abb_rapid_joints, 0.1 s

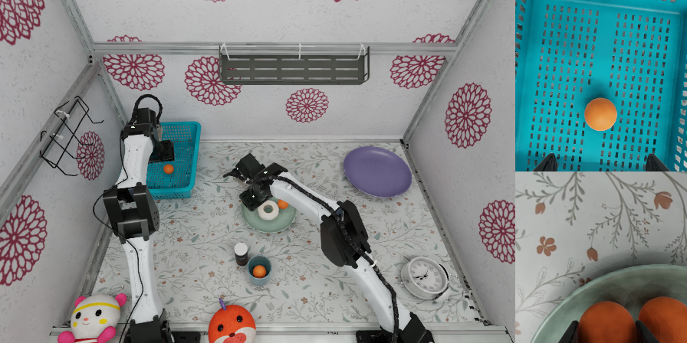R joints 41 146 132 -56 -2 0, 430 76 42, 28 24 -93, 67 -75 1, 38. L joints 10 143 140 -61 1 0, 575 397 113, 44 7 -90, 15 -99 0, 61. Camera -109 53 880, 63 0 -78, 0 -100 0
T_ROB_R: MoveAbsJ [41.3,145.9,132.4,-55.7,-1.6,0.2], vmax, fine, tool0;
T_ROB_R: g_MoveTo 38.1;
T_ROB_L: MoveAbsJ [9.6,143.5,139.6,-61.2,0.8,-0.2], vmax, fine, tool0;
T_ROB_L: g_MoveTo 61.3;

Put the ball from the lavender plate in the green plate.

T_ROB_R: MoveAbsJ [41.3,145.7,132.1,-56.0,-1.6,0.4], vmax, fine, tool0;
T_ROB_R: g_MoveTo 32.2;
T_ROB_L: g_MoveTo 62.3;
